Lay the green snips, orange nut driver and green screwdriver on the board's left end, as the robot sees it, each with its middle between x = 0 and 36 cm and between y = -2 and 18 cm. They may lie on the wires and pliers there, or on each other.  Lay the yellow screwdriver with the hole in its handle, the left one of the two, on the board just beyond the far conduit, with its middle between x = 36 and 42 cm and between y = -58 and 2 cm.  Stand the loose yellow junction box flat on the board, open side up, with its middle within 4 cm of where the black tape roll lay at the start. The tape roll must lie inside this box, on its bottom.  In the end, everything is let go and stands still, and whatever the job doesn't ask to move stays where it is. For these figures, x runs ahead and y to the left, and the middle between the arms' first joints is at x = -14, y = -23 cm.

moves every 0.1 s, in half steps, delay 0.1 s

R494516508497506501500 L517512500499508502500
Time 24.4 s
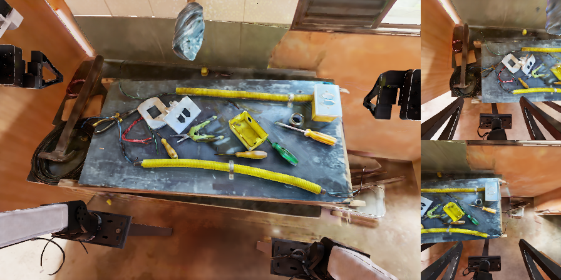C566 R579585303506588546599499488095 L410586325509589544599496488095

R492532516495510504500 L533524498498516503500
R483564532489522505492 L565546496496532507491
R477584545488532507492 L588558492496546509491
R471608560486542507488 L609568492498556511488
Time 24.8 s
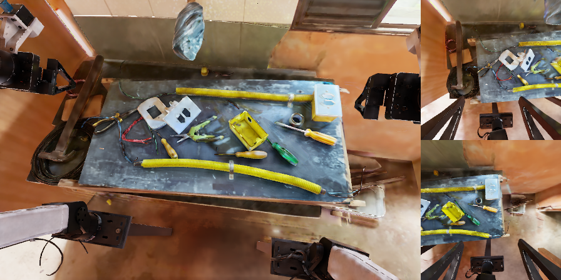C566 R576593305506591541598501482087 L419593324513592538597497475086

R475618570484552509492 L617574495498562511492
R477622576486558507489 L621578500499566512489
R477622581487560505493 L623580504499566512492
R473622579487560505489 L625586505498566513489
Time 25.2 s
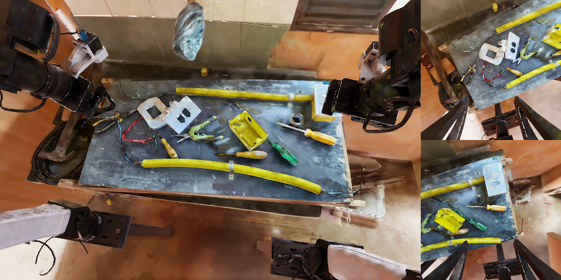C566 R570615315509596525592502461073 L439606321520594528582500442073

R472622577488560507492 L626590506497566512492
R475614570488558507490 L628590504497568512489
R475608562488554507494 L629588503496568509492
R478582550491544503494 L630590501496570509488
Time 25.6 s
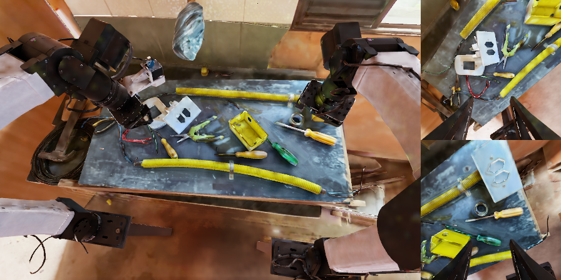C566 R566637325509599512579500438060 L460622320521597515556501417059

R483556546496536502500 L629588498496570509492
R487528537500526500500 L628578500496568507490
R491516528501520498500 L627566502495566504494
R494508515499512497500 L604550500496556502493
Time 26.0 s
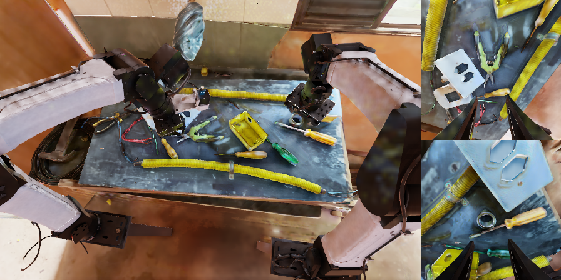C566 R563646331509599508569500427058 L479638319516599504524500403046

R496502507499508497500 L581540495494546501500
L553524490494534501500
R499496502 L538516490496524499500
R499496502 L522508489494516498500
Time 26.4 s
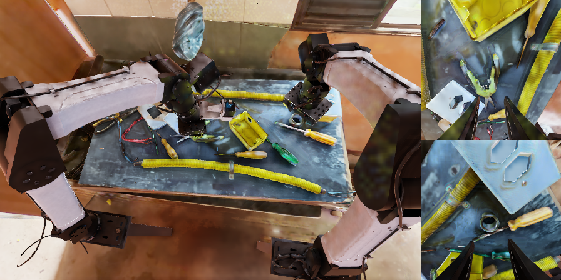C566 R563646332509599508566500425058 L489644320515599501505500400043

L512504489494510498500
L510502490494506498500
L508500491494506498500
R503502495 L508500491494504498500
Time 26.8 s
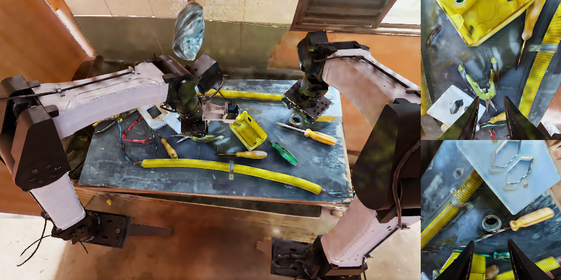C566 R563646333510599509566500425058 L490644320515599500503500400043

R502502494 L508500491494504498500
L504502491493502500500
L501504488494502501500
L498502492
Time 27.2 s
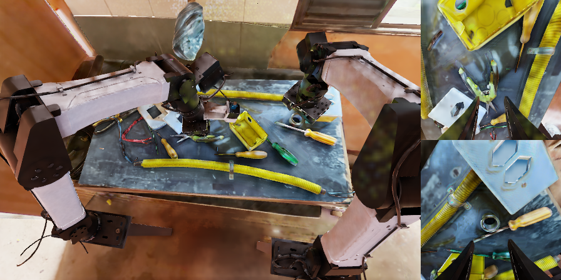C566 R563646332511599508566499425058 L491644320517599499501498400043

L499500494
hold
hold
hold
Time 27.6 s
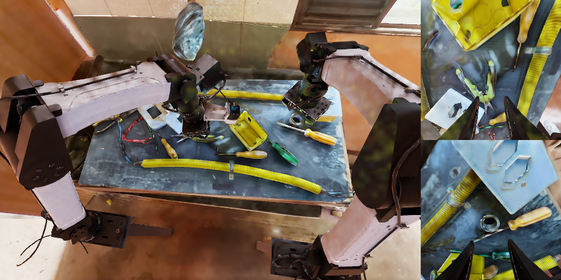C566 R563646332511599508566499425058 L491644319516599497501497400043

hold
R507516507499500502504 L503520502500504500500
R513534516 L507540500500510500500
R515548517 L506556499500510500500
R513552516 L504564498500508500500
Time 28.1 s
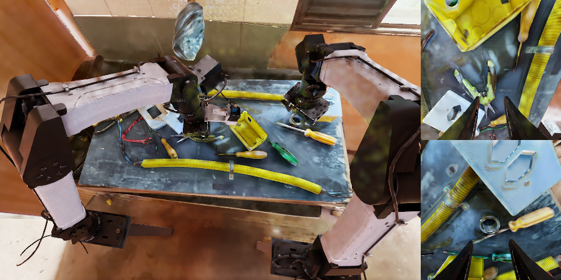C566 R563650333511599505566497425061 L492647319516599496498497400043

R511542512 L501556498
R509538504 L503544502
R507534500 L503532502
R507530497 L503526499
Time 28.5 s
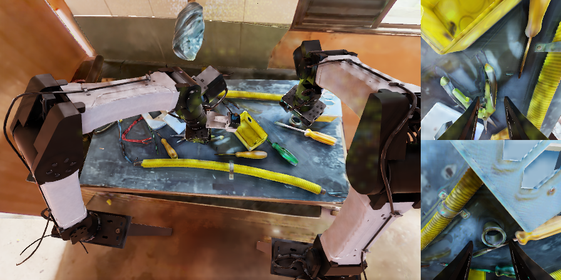C566 R563654335511599507566498425061 L492654319515599496496496400043

R507526497 L501524498
R508524496 L498524496
R509522494 L497520498
R507518493 L495516497
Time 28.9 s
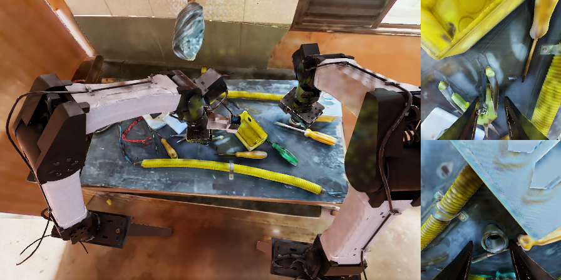C566 R563656335511599508566499425061 L492656319516599496496497400043

R507516493 L495514497
R507514493 L495512497
R508514491 L493512496
R508514491 L493512496
